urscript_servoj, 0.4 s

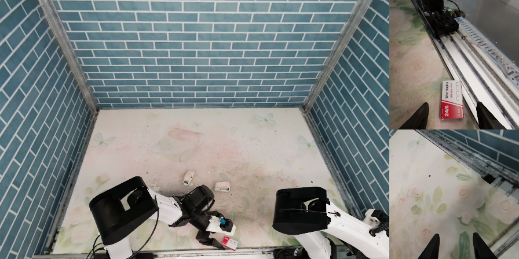R joints -111 49 28 -71 -48 -65, 83 -433 100, 69 -25 -68, -60 -72 -35, 41. L joints -58 99 32 15 47 41, 70 -40 33, -40 -75 -54, -89 45 3, 60. Camera -142 87 880, 64 -3 -77, -3 -100 2
servoj([-1.9439, 0.8544, 0.4824, -1.2356, -0.8302, -1.1259]) # right
rq_move(144) # right
servoj([-1.0054, 1.7306, 0.5578, 0.2674, 0.8189, 0.7114]) # left
rq_move(91) # left

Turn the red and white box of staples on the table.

rq_move(146) # right
servoj([-1.0257, 1.7882, 0.5216, 0.4097, 0.7841, 0.6736]) # left
